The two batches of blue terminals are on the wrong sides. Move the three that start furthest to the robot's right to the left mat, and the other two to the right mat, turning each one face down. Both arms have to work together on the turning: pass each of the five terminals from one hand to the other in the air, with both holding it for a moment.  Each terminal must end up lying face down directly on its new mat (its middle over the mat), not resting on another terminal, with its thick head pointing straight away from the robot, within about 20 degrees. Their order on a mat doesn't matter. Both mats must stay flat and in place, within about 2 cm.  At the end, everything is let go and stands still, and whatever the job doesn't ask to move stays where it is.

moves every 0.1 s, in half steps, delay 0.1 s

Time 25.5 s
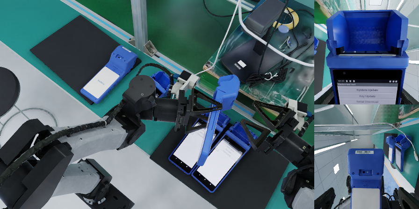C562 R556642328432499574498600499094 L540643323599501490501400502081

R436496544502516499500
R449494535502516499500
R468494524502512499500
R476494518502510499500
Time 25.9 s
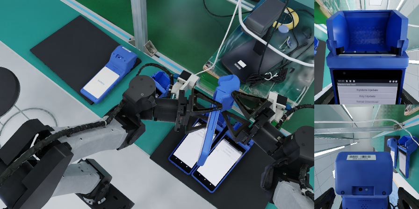C562 R546642334436500577498600499094 L540643323599501490501400502081

R484494509502506499500
R489492505
R494492502
R493492500
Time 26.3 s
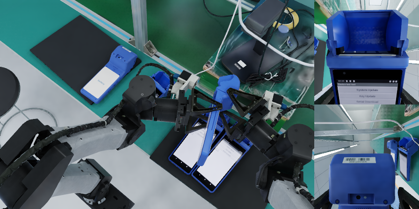C562 R545643335437500578498600498094 L540643323599501490501400502081

R493492500503500498472
R492492499503500498472
R493492497502500499484
R493494497502500499487
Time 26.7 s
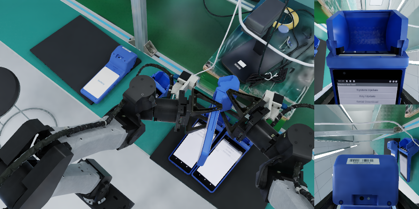C562 R545642335438500578498600499079 L540643323599501490502400503081

R493494497502500499487
R493496497502500499487
R493496497
R494498499
R496498498
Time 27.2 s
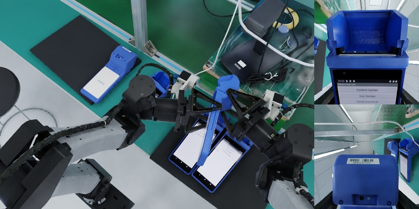C562 R545642335438500579499600499079 L540643323600501490501400502081

R496500498
R495500496
R496500498
R496500498
R496502498
R496500498
R496500498
R496500498
R495500494500496500490 L500506497498504501514
R494500492500494500490 L497506492497506502513
